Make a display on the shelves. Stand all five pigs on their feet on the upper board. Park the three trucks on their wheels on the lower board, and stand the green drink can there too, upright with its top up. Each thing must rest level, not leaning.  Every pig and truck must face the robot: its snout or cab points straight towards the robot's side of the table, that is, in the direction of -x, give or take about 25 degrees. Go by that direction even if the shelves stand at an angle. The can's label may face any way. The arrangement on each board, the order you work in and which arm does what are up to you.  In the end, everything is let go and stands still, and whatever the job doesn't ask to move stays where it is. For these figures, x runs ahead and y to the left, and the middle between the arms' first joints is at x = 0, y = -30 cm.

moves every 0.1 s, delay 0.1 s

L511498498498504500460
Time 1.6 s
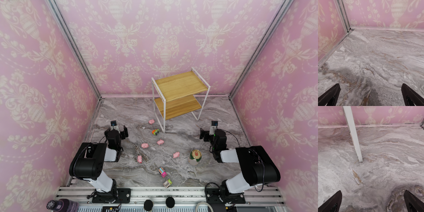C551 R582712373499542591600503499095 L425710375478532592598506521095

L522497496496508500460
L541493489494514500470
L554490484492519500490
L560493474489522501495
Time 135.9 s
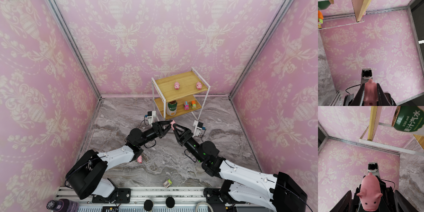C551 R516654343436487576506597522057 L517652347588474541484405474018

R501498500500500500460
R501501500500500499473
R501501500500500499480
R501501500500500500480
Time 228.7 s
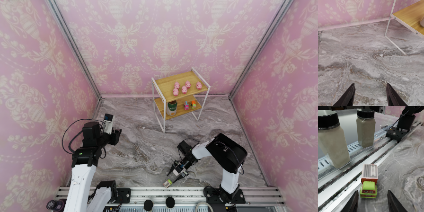C551 R512722296427533440435495576045 L441668346523558578596498473049

R493498489492500499500 L500497499
R494499488492500499500 L501497499
R494499487492500499500 L501497499
R496498488493499499500 L500497499
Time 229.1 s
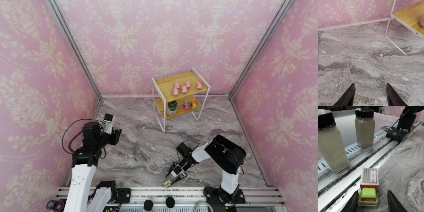C551 R510723294427532440436496576045 L441668346523558578596498473049

R498498490493499498500 L499497499
R500497493493499498500 L500497499
R501498492493499498500 L500497499
R502498492493499498500 L500497499
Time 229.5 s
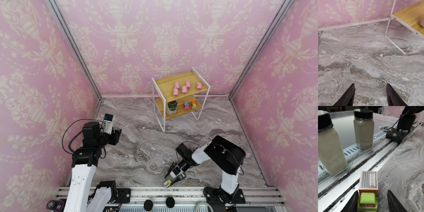C551 R508723293426531440436496577045 L441668346523558578596498473049

R502498491493498498500 L500497499
R503498491493498498500 L501497499
R503498490493498498500 L500497499
R503498490493498498500 L500497499
R503498490493498498500 L500497499
R503498490493498498500 L500497499
R503498490493498498500 L500497499
R503499491493498498500 L500497499
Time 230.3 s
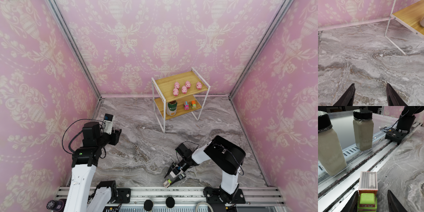C551 R508723293426531440436496577045 L441668346523558578596498473049

R503499493494499498500 L500497499
R502500496496500498500 L500497499
R501499497 L500497499
R501499497 L500497499
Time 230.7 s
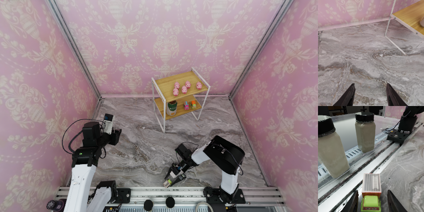C551 R508723292427529438435500576045 L441668346523558578596498473049

R501499498 L500497499
R501499498 L501497499
L501497499
L500497499
L499497499
L500497499
L500497499
L500497499
L500497499
L501497499
R500499500500500500460 L507488503501499500500
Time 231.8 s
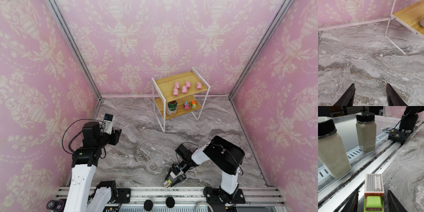C551 R509723291427529438435502576045 L441668346523558578596498473049

R500499501500500500460 L513479507501496500500
R500499501501500501475 L528469511501492500500
R499499501501500501475 L536468515499487499500
R499499501501500501475 L541470513498482498500
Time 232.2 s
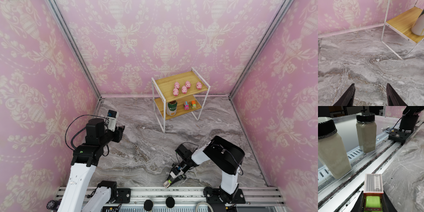C551 R509723291427529438435502576027 L449659347524555580595501470049

L539469512500477498500
R501491502 L538468509503476499500
R503483504 L536466507505476499500
R506470509502500500490 L536465506507478499500
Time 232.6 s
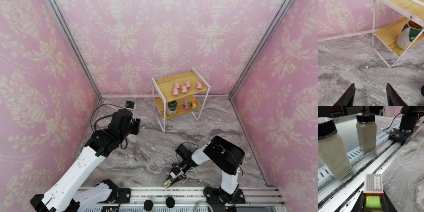C551 R509723291427529438435502576027 L468650351520556580597500476049

R507460514503500500490 L538467504508480500500
R505463528510506492490 L542472500508483501500
R505472535516512483490 L545476497509485501500
R506482543519520477490 L546480492509487501500
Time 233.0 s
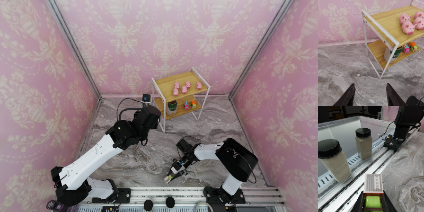C551 R510710296426533441437499578027 L490637352511548587599500487049

R505489551521526474490 L545483489510488502500
R505489559520533476490 L537488487510490502500
R504486564519537479490 L530491486510491502500
R505481569518541484490 L517496488508492503500
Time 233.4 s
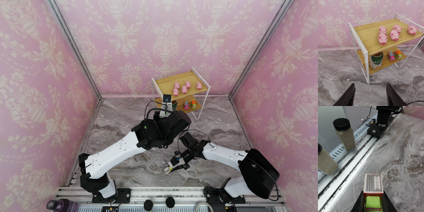C551 R510705305425553460450495587027 L507631348509541591600499491049

R505475574519544489490 L511496491507493502500
R507472577518546494490 L502499496505494503500
R508467578518547498490 L497501499503495503500
R509463579517548502490 L496502500502496503500
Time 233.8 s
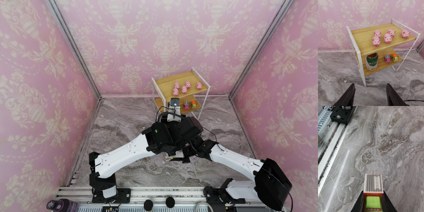C551 R513700322427568499486487598027 L514629345506535593600499494049

R511459579518548506490 L497502500502496503500
R513457578518548510490 L498503500501497503500
R515454577518548513490 L498504500501497503500
R519455574517548516490 L499505500501497503500
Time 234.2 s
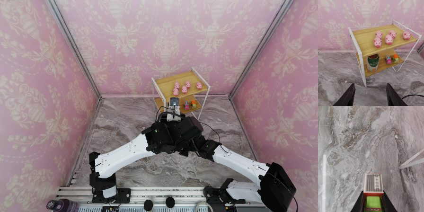C551 R516696336433568529520479596027 L513628345505535594600499495049

R522456571517548518490 L499505500501497503500
R525458566516548520490 L499505500501497503500
R528462562516547521490 L499505500501498504500
R531466558515546523490 L499504500501498504500
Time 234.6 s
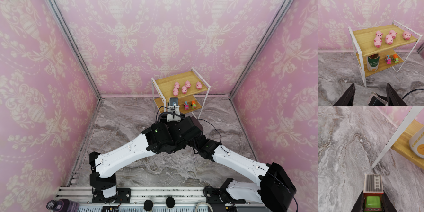C551 R521688353446555563562476574027 L513628345504535594600498496049

R534466555516545525490 L499504500501498504500
R536463551517544527490 L499504500501498503500
R538460548518543528490 L499504500501498503500
R534463547517537525490 L499504500501498503500
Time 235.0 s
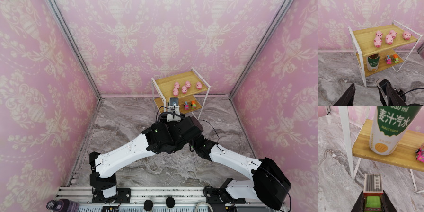C551 R528685365465543583588485545027 L513628345504535594600498496049

R530468546516531522490 L499504500501498503500
R522473542514523516490 L499504500501498503500
R515472537513516512490 L499504500501498503500
R509466528513511510490 L500505499501498503500
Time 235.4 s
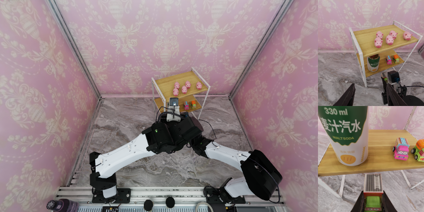C551 R534686374480536591597495523027 L513628345503534594600499497049

R508464521513509508490 L500504499
R508467516512508507490 L500504499
R508470515510508506490 L500503500
R508471514510508505490 L500503500
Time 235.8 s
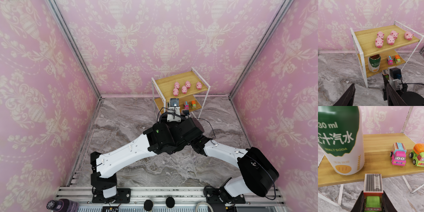C551 R534685377481532593598498521027 L513628345502533594600500498049

R508472514510508505490 L501503500
R509473514509508504490 L501504500
R509473513509508504490 L501503500
R509474513509508504490 L500503499
R509474513509508504490 L500503499
R509474513509508504490 L500503500
R509474513509508504490 L500503500
R509474513509508504490 L500503499
R509474513509508504490 L500503499
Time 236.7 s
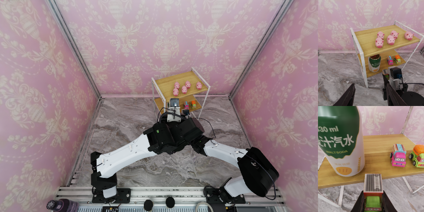C551 R534684377481532593598498521026 L513628345502533594600500498049

R508477512508507504490 L500503500
R506484508506505503490 L500503500
R504492504504503502490 L500503499
R502497502 L500503499
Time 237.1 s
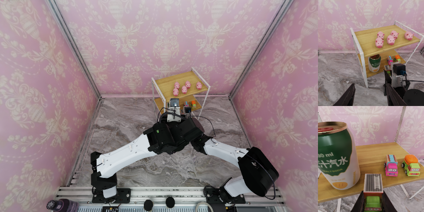C551 R535678380485525596599500515026 L513628345502533594600500498049

R502499501 L500503499
R502500501 L500503499
L500503499
L500503500
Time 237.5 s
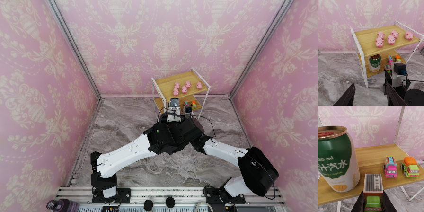C551 R536677381486523596599501515026 L513628345502533594600500498049

L500503500
L501502500
R501502500
hold
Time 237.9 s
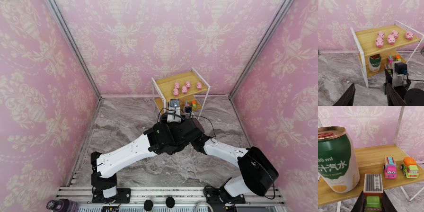C551 R536677381486523596599501514026 L513629345502533594600501498049

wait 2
R500502499
R500502499
R500502499
R500502499
R499503509498500499490
R499504519
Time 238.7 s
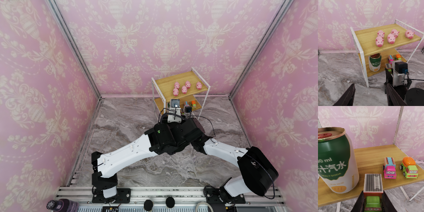C551 R536677381486523596599501514026 L513629345501534594600502498049

R498503527497500499490
R496500527497499500490
R494499519498497500490
R493502514497496499490
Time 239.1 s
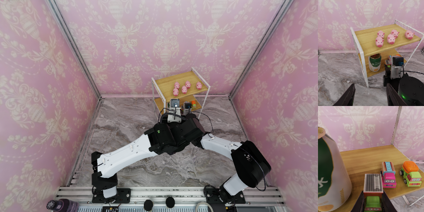C551 R537678389490524597599500510026 L513629345501534594600501498049

R494506511497496499490
R494506511497497499490
R494505510498497499490
R494503509498497499490
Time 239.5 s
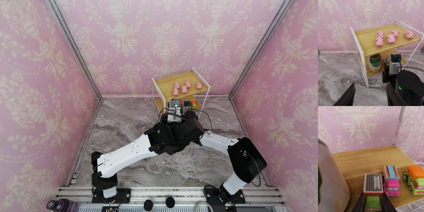C551 R536680393489526596599501511026 L513629345501534594600501498049

R495503506499497499490
R496504504499497499490
R496505502
R496503502
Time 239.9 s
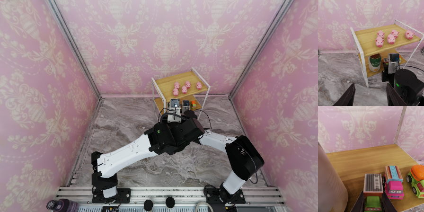C551 R536682394489527596599501511026 L513629345501534594600501498049

R496503501
R496503501
R496503501
R496503501
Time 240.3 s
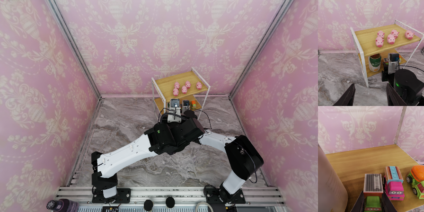C551 R536682395489526596599501511026 L513629345501534594600501498049

R496503501
R497503500
R497503500
R497503500
R497503500
R497503500
R497503500
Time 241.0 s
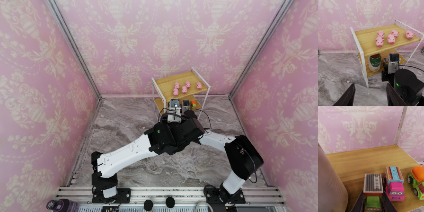C551 R536682395488526596599501512026 L513629345501534594600501498049

R498503500
R498503500
R499503500
R500503500
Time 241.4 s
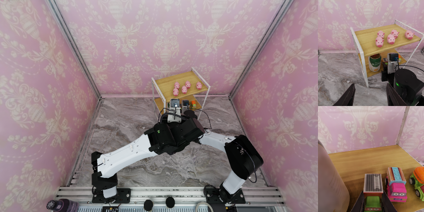C551 R535682395487526596599501513026 L513629345501534594600501498049

R500503499
R500503499
R500503499
R500503499
R500503499
R500503499
R501503499
R501502499
R500502499
R500503499499500500516
R501502499499500500516
R500502499499500500514
hold
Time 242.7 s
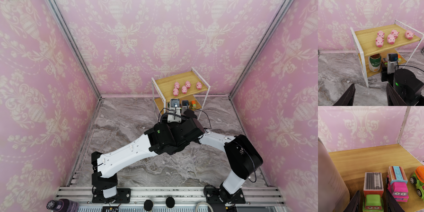C551 R535683395487527595599500514041 L513629345501534594600501498049

R501498500
R501497500
R501497500
R501496500
R501496500
R501496500
R502493490
R503489480
R507485466
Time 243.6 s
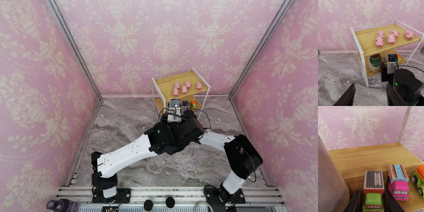C551 R535683395487528595599500514041 L513629345501534594600501498049

R510479457
R510477460503501503500
R521488469506497505500
R532503476507493507500
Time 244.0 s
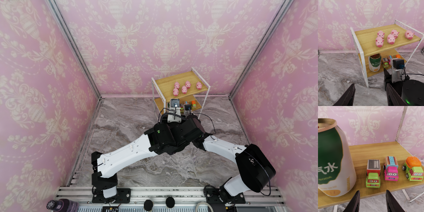C551 R537679383484527595599500517041 L513629345501534594600501498049

R536510479508489508500
R533499479513486509500
R522484478518483509500
R514476477521482509500
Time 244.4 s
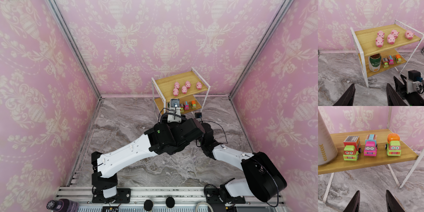C551 R551689376478528594598504522041 L513629345501533594600501498049

R505473482519485507500
R501473482518487505500
R499474482516488503500
R503478481515491502500
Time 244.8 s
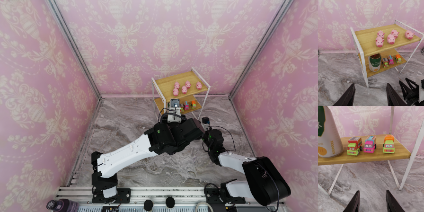C551 R555688371466517592594507534041 L513629345501533594600501498049

R504481483513492502500
R502483485512493502500
R501483488510495502500
R501484488510496501500
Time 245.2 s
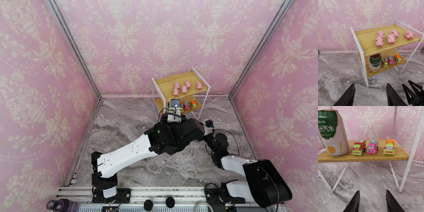C551 R557687368460510591592505540041 L513629345501533594600501498049

R502485488509496501500
R504487487509497500500
R503487488508497500500
R501487490508497501500
